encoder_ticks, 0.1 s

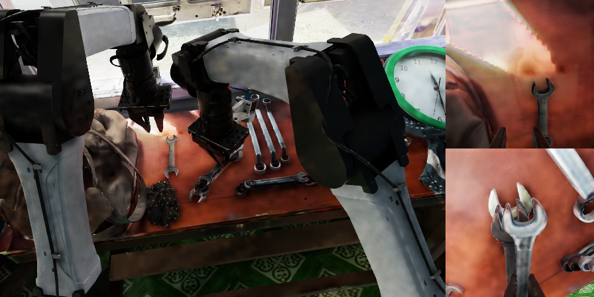R joints 42 132 113 -74 0 74, 326 62 48, -3 -3 -100, -53 -85 4, 11. L joints -1 120 98 -68 0 -7, 402 221 62, 0 0 -100, 10 -99 0, 25. Camera -80 0 553, 65 9 -75, 9 -100 -5
2523,3550,3339,1209,2050,2887,11,2034,3417,3163,1276,2050,1963,25

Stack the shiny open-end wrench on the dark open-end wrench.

2539,3538,3327,1234,2048,2903,0,2045,3422,3166,1281,2050,1946,26
